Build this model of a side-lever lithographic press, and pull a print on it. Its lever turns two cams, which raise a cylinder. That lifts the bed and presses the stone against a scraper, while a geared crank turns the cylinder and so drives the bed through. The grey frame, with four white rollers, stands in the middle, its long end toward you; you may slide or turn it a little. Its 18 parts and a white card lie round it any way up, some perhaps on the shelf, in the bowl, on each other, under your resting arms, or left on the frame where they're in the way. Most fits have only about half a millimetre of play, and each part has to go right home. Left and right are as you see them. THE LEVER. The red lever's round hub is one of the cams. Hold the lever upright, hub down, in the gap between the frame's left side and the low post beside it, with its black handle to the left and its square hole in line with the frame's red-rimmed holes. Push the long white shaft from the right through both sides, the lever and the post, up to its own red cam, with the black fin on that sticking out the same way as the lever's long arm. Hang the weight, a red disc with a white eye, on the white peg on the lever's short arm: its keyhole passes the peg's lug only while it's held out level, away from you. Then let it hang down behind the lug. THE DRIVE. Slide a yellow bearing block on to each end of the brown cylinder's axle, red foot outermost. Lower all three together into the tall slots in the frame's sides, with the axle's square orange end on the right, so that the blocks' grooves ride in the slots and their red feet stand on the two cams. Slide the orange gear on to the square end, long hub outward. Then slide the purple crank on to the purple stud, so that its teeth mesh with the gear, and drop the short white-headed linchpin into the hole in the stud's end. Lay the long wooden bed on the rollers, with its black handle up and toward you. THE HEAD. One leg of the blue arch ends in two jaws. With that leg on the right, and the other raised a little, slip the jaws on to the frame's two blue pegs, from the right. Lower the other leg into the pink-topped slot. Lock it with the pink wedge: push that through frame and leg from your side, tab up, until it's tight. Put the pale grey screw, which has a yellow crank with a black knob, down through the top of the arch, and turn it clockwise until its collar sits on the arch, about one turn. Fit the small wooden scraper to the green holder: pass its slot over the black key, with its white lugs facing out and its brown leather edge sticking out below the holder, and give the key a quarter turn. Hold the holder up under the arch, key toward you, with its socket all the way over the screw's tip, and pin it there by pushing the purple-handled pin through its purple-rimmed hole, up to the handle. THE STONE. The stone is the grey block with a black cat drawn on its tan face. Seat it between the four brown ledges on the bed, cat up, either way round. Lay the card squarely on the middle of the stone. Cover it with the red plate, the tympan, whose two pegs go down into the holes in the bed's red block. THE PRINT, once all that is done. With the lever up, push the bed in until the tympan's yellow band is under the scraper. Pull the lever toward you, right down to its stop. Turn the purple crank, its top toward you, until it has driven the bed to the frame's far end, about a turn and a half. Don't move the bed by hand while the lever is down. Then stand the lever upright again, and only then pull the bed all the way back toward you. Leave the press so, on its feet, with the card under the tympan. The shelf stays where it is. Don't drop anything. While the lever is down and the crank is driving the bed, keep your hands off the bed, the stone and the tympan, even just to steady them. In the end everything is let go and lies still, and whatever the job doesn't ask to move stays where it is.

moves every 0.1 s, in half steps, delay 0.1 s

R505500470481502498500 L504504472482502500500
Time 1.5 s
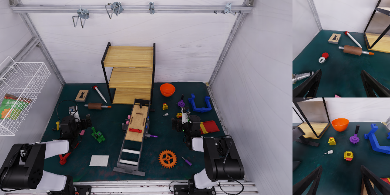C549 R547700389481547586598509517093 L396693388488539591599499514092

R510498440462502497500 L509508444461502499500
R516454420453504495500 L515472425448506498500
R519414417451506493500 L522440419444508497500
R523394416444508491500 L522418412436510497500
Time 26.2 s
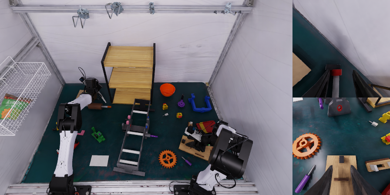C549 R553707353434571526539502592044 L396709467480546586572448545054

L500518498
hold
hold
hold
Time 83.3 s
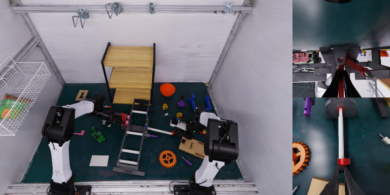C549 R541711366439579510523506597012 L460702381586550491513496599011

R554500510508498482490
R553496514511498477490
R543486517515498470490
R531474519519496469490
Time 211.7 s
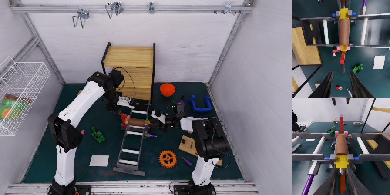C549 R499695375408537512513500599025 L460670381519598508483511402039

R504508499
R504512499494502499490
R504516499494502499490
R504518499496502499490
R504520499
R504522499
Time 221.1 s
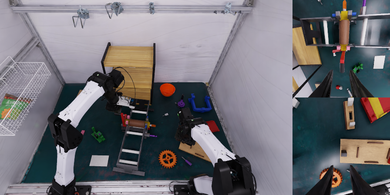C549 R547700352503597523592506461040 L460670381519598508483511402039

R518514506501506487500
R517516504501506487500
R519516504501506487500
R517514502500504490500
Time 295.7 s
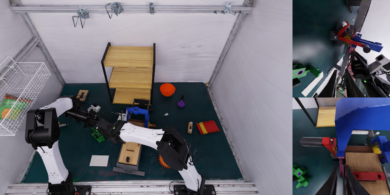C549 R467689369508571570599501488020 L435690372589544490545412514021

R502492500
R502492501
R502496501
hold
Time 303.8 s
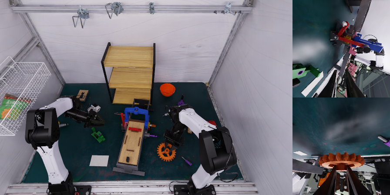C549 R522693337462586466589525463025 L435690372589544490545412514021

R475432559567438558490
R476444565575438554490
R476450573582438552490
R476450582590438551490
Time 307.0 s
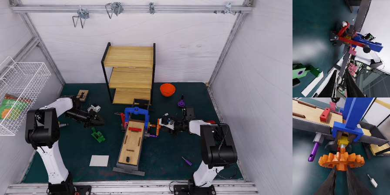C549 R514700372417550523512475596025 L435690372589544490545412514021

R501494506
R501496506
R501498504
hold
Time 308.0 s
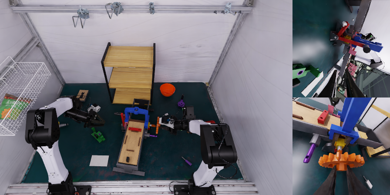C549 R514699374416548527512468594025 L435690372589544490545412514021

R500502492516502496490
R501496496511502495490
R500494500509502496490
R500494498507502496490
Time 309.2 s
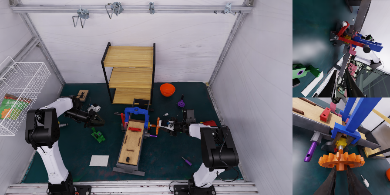C549 R514700373418548531512462592025 L435690372589544490545412514021

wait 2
R494498501
R490496502500502502490
R484496504
R485498506
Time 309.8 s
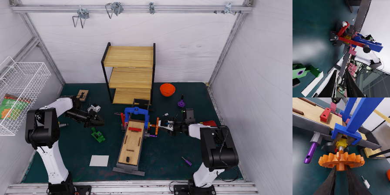C549 R513700373417548530512463592025 L435690372589544490545412514021

R485498506
R485500506500500500490
R488500503
R495500503
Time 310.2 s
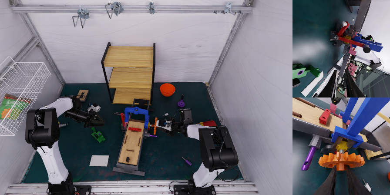C549 R510700373418548531512462592025 L435690372589544490545412514021

hold
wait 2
R492498502
R486496503
R481496505
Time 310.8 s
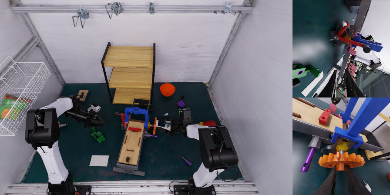C549 R510700373418548531513462592025 L435690372589544490545412514021

R479496507
R479496505500498502490
R476496504
R482498504
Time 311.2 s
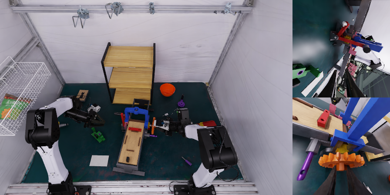C549 R507699374418549531513462592025 L435690372589544490545412514021

R486498503
R490498502501494504490
R490498502501494504490
R490498502501494504490
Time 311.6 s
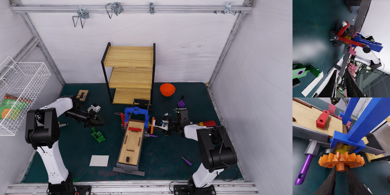C549 R507699374419549532513462592025 L435690372589544490545412514021

R490498502501494504490
R490496502501494504490
R490496500501496504490
R490496500501496504490
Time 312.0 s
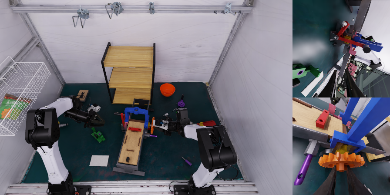C549 R507700374418548531513463592025 L435690372589544490545412514021

R492496502501496504490
R492496502501496504490
R492496500
R492496500
R492496502
R496498501500498502526
R500500498500500500526
R500500498500500500522
R504502499
hold
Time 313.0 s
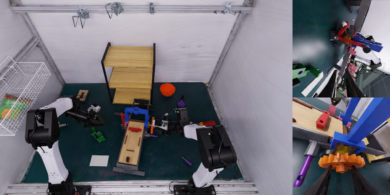C549 R506700374418548531513463592049 L435690372589544490545412514021

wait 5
R509500494
R516498490498500499500
R528494487493502497500
R537490483491502498500
R552488504487514497500
R562488528485522495500
R567492556480532492521
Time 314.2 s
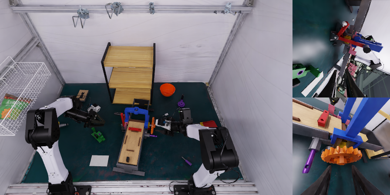C549 R512698375419550532517467593050 L435690372589544490545412514021

R569500572473540492521
R582518587463552492511
R596536594455560492500
R619542601451570493500
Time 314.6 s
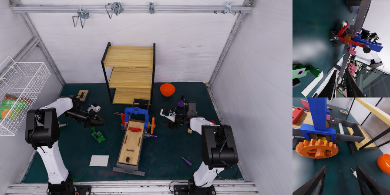C549 R524696391429555544538478590070 L435690372589544490545412514021

R632540606452576495500
R643538602454578497500
R650540594454578497500
R643540575458570498500
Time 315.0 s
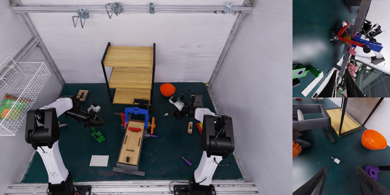C549 R541698408444562555564491576070 L435690372589544490545412514021

R634540563463564499500
R611536542471552499500
R591532530477542499500
R553534516483526498500
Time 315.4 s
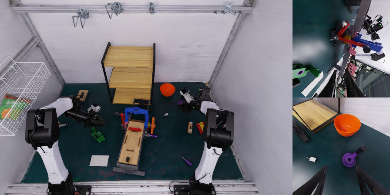C549 R558701419458568560582500557070 L435690372589544490545412514021

R524534515488514495500
R514530507490508494500
R515524503492508494500
R515516503494506493500
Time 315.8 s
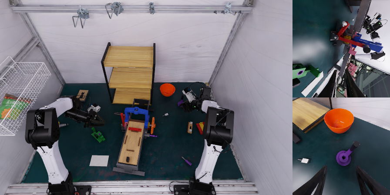C549 R559703420459569560584502555070 L435690372589544490545412514021

R515512501494506493500
R513512501495506495500
R513514501495506495500
R510514500495506495500
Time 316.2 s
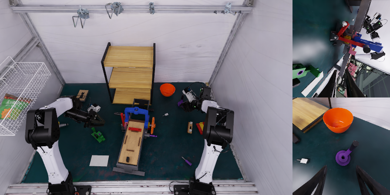C549 R560703420461570560584501554070 L435690372589544490545412514021

R508512498495504497500
R504508499
hold
hold
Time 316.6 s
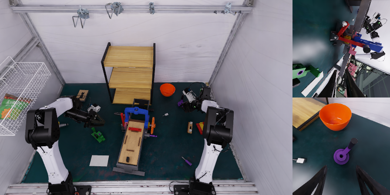C549 R561705420463572559585501552070 L435690372589544490545412514021

hold
hold
R495508512
R489518523504500499500
R484528528
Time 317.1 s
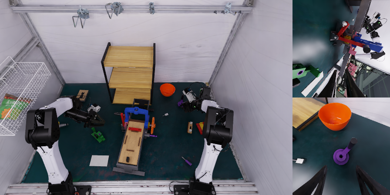C549 R561706421463572559585501552070 L435690372589544490545412514021

R483532531
R485526532504500499500
R489518533
R494504526506500499500
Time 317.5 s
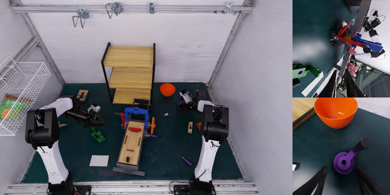C549 R557713425462573557585503553070 L435690372589544490545412514021

R500498516506500499500
R503492512506500499500
R504492509506500501500
R504494509506500501500
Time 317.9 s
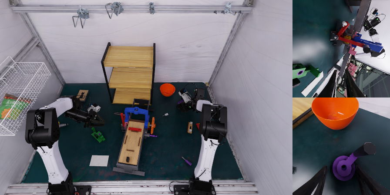C549 R557713425462573557585502553070 L435690372589544490545412514021

R504494509506500499500
R502496508
R501498504
hold
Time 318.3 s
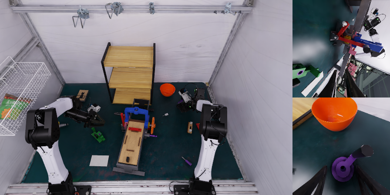C549 R557713426463572559585501553070 L435690372589544490545412514021

hold
hold
hold
hold
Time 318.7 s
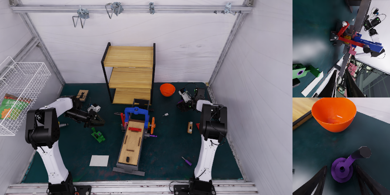C549 R557712427463571560585500553070 L435690372589544490545412514021

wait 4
R500502498500500500460
R500500498500500500460
R500502498500500500460
R500500498500500500460
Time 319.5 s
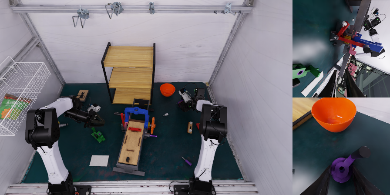C549 R557712427463571560585500553051 L435690372589544490545412514021

R500500498500500500460
R500500500500500500460
R500494498499502502490 L515474492507508504500
R499488496497504503490 L529450483514516507500
R489462490494514516490 L556418476536530514500
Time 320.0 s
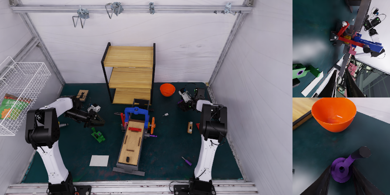C549 R557712427463571560585500553051 L436689372589544489545412513021

R477436483492526527490 L577394469556544520500
R451412458487542548490 L598394462575554521500
R426388439485554565490 L604412461584560523500
R413382428485560575490 L608442460586562525500
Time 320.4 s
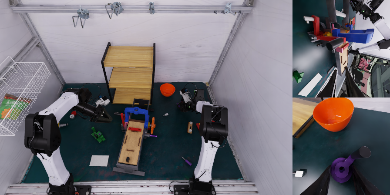C549 R552709419461571558591521536051 L453673366581555481550418472021

R413386426486562581490 L608458468590562524500
R421406418483562586490 L607468477594562523500
R425420411480560589490 L609468482597562520500
R431430407478556589490 L613474490601560517500
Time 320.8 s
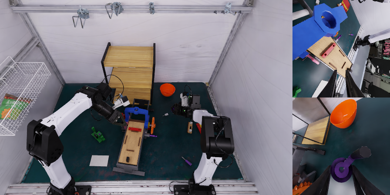C549 R539700402455564563583556503051 L474668356566571478538442428021

R432432405479552591490 L617478493602560513500
R438440404479550591490 L608502497590552507500
R442448403477548592490 L601522503579544504500
R448458401473544593490 L571542506556530503500
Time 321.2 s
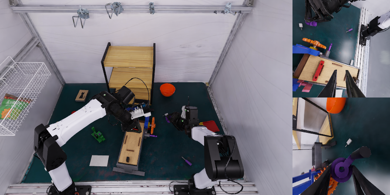C549 R529699382449555566551581472051 L493667347557581487509478403021

R454466402472540591490 L547556505536520504500
R462474408473536585490 L524542513521508503500
R465482414473532578490 L515520521516502500500
R469482438482524562490 L514502523516500496500
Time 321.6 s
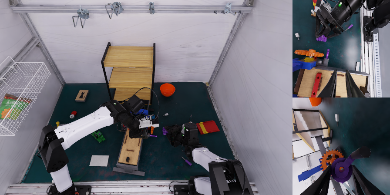C549 R523702362442547567510585449051 L497674345553584491502488401021

R475482457489518548490 L511498520514500497500
R476478485499510529490 L510500518512500497500
R473476500506504515490 L510500516510500498500
R480472511510502508490 L507500513508500498500
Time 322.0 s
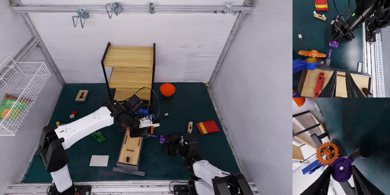C549 R518704354437542565493580441051 L497674347554584494502491400021

R491474514511504504490 L506500509
R500474516511506502490 L503502503
R499476515511504502490
R499476513511502502490
